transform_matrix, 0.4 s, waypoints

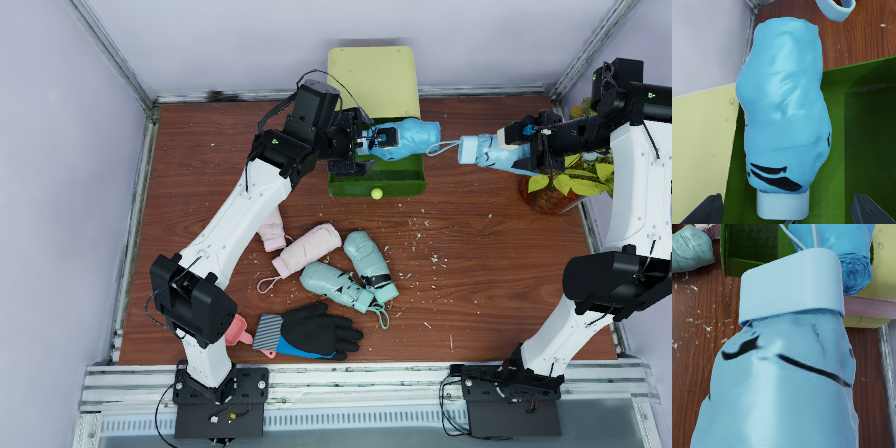R 405 -272 267, 22 61 -76, 96 -1 28, 45. L 437 -11 261, 42 -67 -62, -86 -7 -51, 68. Camera 15 45 927, 35 1 -93, -1 -100 -2
right matrix: -0.161 0.961 0.224 0.405 0.790 -0.011 0.613 -0.272 0.591 0.275 -0.758 0.267; gripper: 0.045
left matrix: -0.298 -0.859 0.417 0.437 -0.743 -0.066 -0.666 -0.011 0.600 -0.508 -0.618 0.261; gripper: 0.068

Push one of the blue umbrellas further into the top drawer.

right matrix: -0.151 0.966 0.212 0.403 0.790 -0.010 0.613 -0.272 0.594 0.260 -0.762 0.265; gripper: 0.017
left matrix: -0.298 -0.857 0.421 0.476 -0.744 -0.068 -0.665 -0.072 0.598 -0.511 -0.617 0.207; gripper: 0.070
